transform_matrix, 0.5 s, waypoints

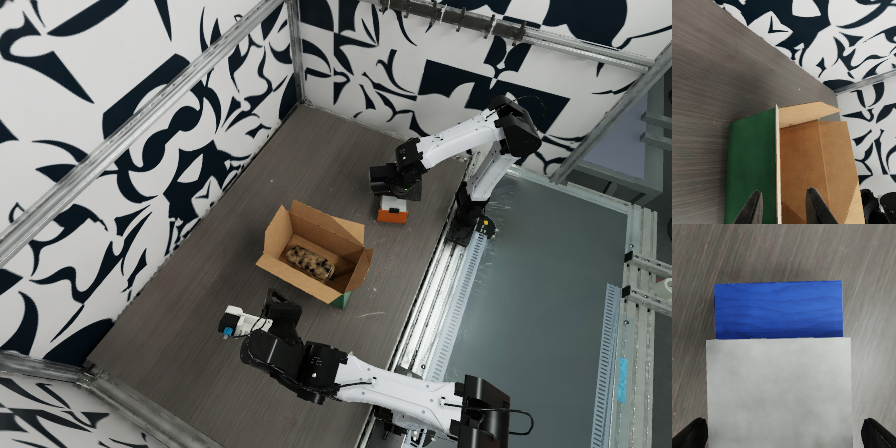R 231 -257 76, 15 -40 -91, -95 -32 -1, 91. L 350 243 233, 69 -59 -42, -7 -63 77, 29. Camera 127 384 944, 22 -45 -87, -90 -44 0
right matrix: 0.286 -0.947 0.149 0.231 -0.860 -0.322 -0.397 -0.257 0.424 -0.015 -0.906 0.076; gripper: 0.091
left matrix: 0.719 -0.068 0.691 0.350 0.504 -0.633 -0.587 0.243 0.478 0.771 -0.421 0.233; gripper: 0.029

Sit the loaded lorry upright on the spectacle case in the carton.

right matrix: 0.298 -0.942 0.154 0.235 -0.849 -0.335 -0.407 -0.259 0.436 -0.010 -0.900 0.066; gripper: 0.092
left matrix: 0.720 -0.068 0.691 0.350 0.504 -0.633 -0.588 0.243 0.477 0.771 -0.421 0.233; gripper: 0.030
